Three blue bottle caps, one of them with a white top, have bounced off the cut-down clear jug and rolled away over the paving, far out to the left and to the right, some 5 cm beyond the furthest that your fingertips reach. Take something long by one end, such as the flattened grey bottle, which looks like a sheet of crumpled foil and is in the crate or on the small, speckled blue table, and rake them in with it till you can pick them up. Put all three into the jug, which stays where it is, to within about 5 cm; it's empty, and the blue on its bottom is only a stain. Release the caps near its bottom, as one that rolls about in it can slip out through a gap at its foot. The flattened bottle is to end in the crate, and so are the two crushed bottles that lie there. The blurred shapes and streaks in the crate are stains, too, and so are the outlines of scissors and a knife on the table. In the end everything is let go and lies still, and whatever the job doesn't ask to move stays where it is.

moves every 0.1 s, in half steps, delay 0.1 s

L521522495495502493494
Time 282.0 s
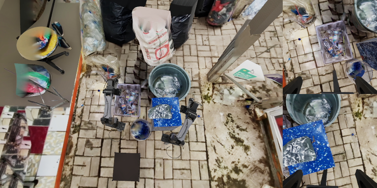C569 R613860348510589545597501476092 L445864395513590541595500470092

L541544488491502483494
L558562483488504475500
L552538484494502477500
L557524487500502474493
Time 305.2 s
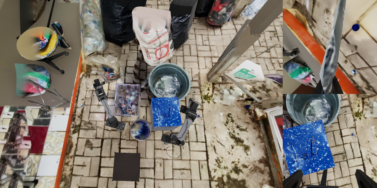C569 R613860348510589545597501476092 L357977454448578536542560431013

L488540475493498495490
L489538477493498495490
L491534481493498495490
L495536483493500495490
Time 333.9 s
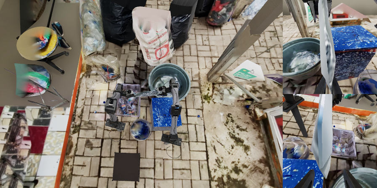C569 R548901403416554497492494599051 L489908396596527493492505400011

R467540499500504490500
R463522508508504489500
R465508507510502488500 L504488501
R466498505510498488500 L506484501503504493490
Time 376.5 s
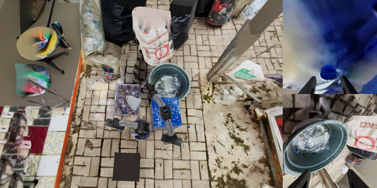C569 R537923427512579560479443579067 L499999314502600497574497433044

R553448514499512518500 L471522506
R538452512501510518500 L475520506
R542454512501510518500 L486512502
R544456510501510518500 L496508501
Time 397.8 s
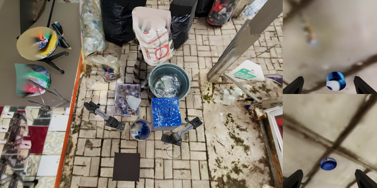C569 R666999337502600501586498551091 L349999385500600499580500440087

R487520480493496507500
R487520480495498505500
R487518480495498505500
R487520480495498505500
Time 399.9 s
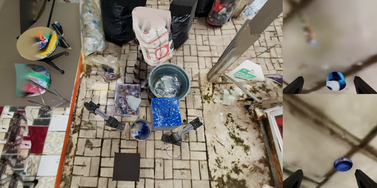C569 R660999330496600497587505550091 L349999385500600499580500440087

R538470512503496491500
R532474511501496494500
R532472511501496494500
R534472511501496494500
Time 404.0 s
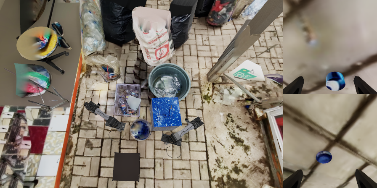C569 R666999335503600500585497552091 L349999385500600499580499440087

R455548486495502509500
R458548488495502509500
R456546488495502509500
R455548486495504509500
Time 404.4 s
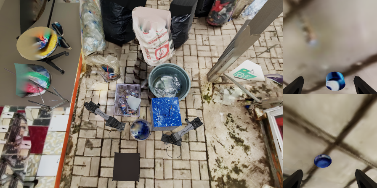C569 R667999335504600501585497552091 L349999385500600499580499440087

R451550485496502511500
R454548487496502511500
R451548485494502511500
R451548485494502511500
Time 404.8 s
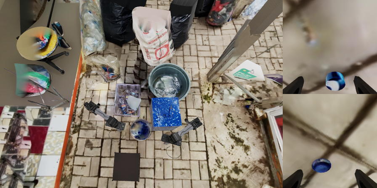C569 R667999335504600501585496552091 L349999385500600499580499440087

R453546485495502509500
R451548485496502511500
R449550485496502511500
R454548487495502509500
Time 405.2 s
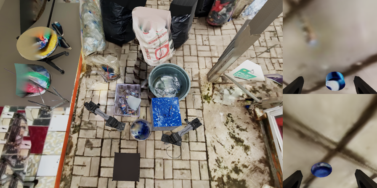C569 R667999335504600501585497552091 L349999385500600499580499440087

R451548485493502509500
R451550485495502509500
R500500500500500500500
R500500500
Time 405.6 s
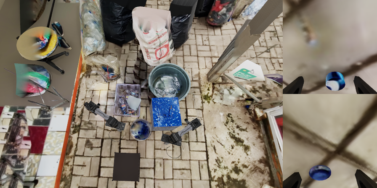C569 R667999335502600500585498552091 L349999385500600499580499440087

hold
R503500506
R503500506
R503500506 L500500500500500500495
R503500506 L500500500500500500495
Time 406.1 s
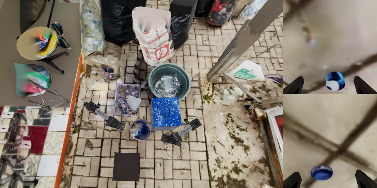C569 R667999335502600499585499552091 L349999385500600499580499440087

R503500508 L500500500500500500490
R503500506 L498500502500500502490
R503500506 L498500502500500502490
R503500506 L496500503500500502490
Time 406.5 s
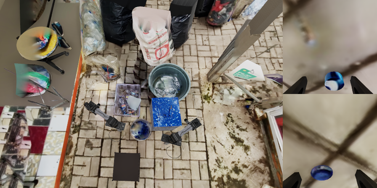C569 R667999335502600499585499552091 L349999385501600499580499440074

R503500506 L496500503500500502490
R503500506 L496500503502500502490
R503500506 L494500503502500502490
R503500506 L495500505502500502490
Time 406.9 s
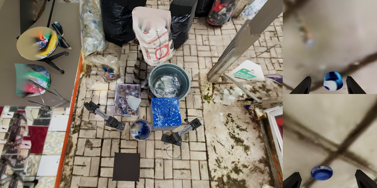C569 R667999335502600499585499552091 L350999384501600499580498440060

R503500506 L493500505502500502490
R503500504 L493500505503500504490
L491500507503500504490
L489500508503500506490
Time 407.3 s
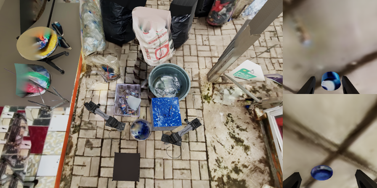C569 R667999335502600499585499552091 L350999384502600498580497440045

L489500508503500506490
L487500510505500505490
L487498510505500505490
L485498510505500505490
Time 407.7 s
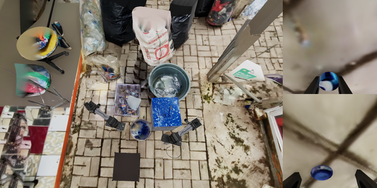C569 R667999335502600499585499552091 L351999384502600498580497440031

L485498510505500505490
L485498510505500505495
L485498510505500505495
L501462510503502506495
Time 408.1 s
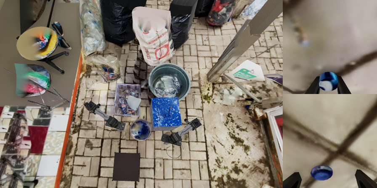C569 R667999335502600499585499552091 L351999384502600498580497440029

L520424509501506504505
L541396516497512507500
L527382542502518516500
L517396556505518521500
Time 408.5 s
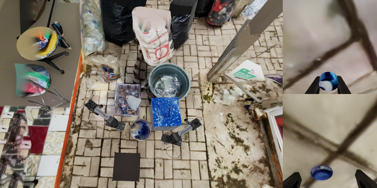C569 R667999335502600499585499552091 L364999378511599491577486438029

L517420548503518522500
L525442531501514520500
L513462518500508516500
L515460518500508516500
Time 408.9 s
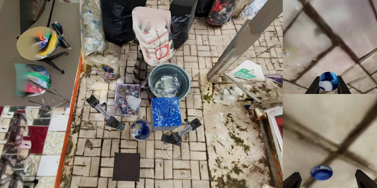C569 R667999335502600500585499552091 L374999381508599488569486429029

L514452526503510518500
L528440524503512518500
L513452534505510517500
L513456532507510517500
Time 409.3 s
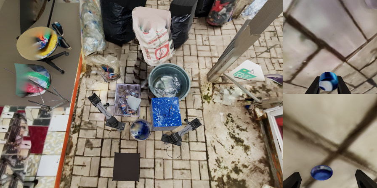C569 R667999335502600500585499552091 L383999379506598483564483425029

L520456525507510517500
L537448517504512516500
L522458523504508516500
L523462529506510515500
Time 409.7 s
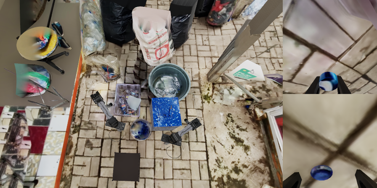C569 R667999335502600500585499552091 L393999378504598480559482421029

L524462527509510517500
L541454518506512515500
L529464520506510513500
L532468522508510513500
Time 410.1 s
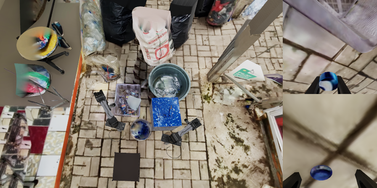C569 R667999335502600500585498552091 L402998376501598479552481417029

L534468521508508515500
R493502497 L547462515508510513500
R489502494 L535470519508508511500
R487502494497500505500 L537476521510510511500
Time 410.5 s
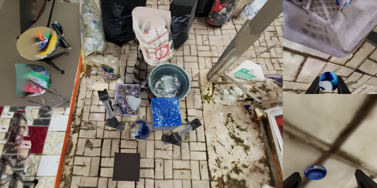C569 R669999336505600501585495552091 L412994374498597477546480413029

R489502494497500505500 L543478514510510511500
R489502494497500505500 L556474512512512510500
R487502494497500505500 L545478514509510509500
R485504492497500507500 L545482515511508508500
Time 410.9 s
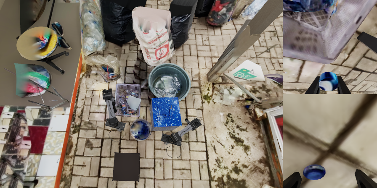C569 R669999337505600501585495552091 L421991371494597476538480410029

R484504490497500507500 L551484515513508506500
R484504490497500507500 L564482511513510506500
R482504489495500507500 L552484510511508504500
R480504489495500507500 L554488512512506502500
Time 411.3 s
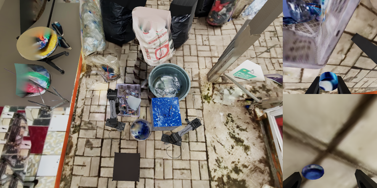C569 R670999337505600502585495552091 L431988368490597476530480407029

R480504489495500507500 L560488509514506500500
R482504489495500507500 L575484501514510500500
R480504489495500507500 L563488505512510498500
R480504489495500507500 L565490504514506496500
